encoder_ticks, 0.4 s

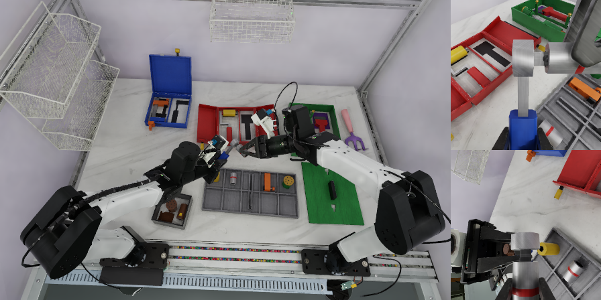R joints 27 90 58 -15 -46 23, 293 -17 173, 9 86 -51, 44 -49 -75, 22. L joints -37 76 30 16 7 5, 285 54 127, 60 -63 -50, -73 -68 -1, 22. Camera -110 45 853, 51 0 -86, 3 -100 2
2355,3069,2712,1877,1525,2312,22,1624,2910,2389,2227,2130,2104,22

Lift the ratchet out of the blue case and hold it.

2354,3111,2752,1900,1508,2297,0,1623,2912,2387,2231,2152,2107,0
